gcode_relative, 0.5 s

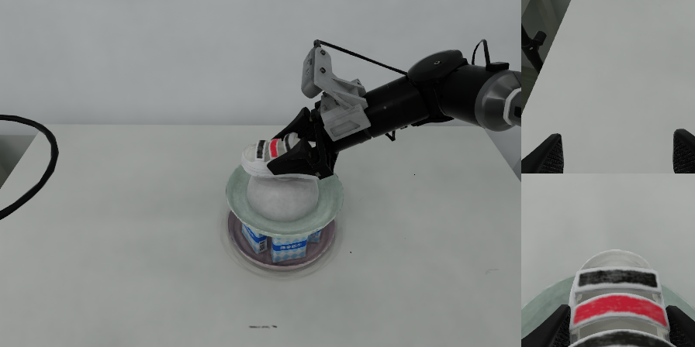R 420 -5 168, 10 82 -57, 99 -13 0, 51. L 260 365 211, 68 19 -71, 28 -96 1, 60. Camera 15 26 527, 71 0 -70, 0 -100 0

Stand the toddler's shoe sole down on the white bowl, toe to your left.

T1 G91 G1 X0.6 Y0.2 Z-0.9 A-0.1 B0.1 C0.3 S90.2
T2 G91 G1 X0.0 Y0.0 Z0.0 A0.0 B0.0 C0.0 S60.1
